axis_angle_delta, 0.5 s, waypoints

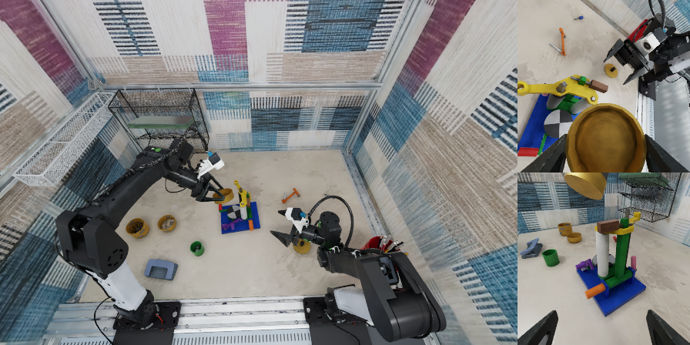R 255 -129 127, 42 89 -15, 90 -43 -2, 81. L 316 64 236, -15 -82 -56, -82 -21 53, 70. Camera -45 -60 794, 62 -1 -78, -3 -100 -1

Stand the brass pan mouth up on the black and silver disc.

right position: 0.1 0.0 0.1; rotation: 0.45 -0.80 -0.40 0.1; gripper: 8.2
left position: 0.1 5.1 -5.8; rotation: 0.29 -0.81 -0.51 20.3; gripper: 2.9
